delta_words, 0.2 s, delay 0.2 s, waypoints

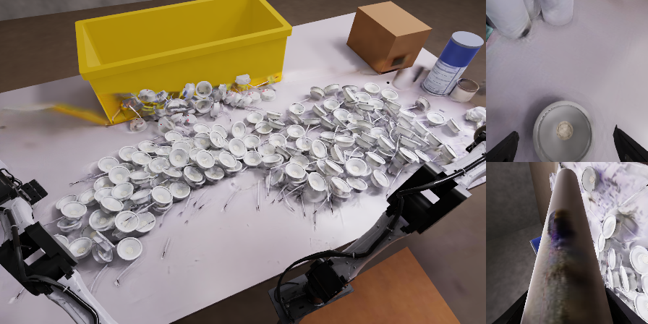R 717 618 568, 51 49 70, -47 85 -25, 70. L -727 825 481, -52 70 49, 68 0 73, 91. Camera 874, 0 79 61, 100 0 0

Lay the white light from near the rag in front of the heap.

R left 3 down 43 near 2 tipleft 1 close 41 L left 10 down 25 away 7 tipright 1 open 1
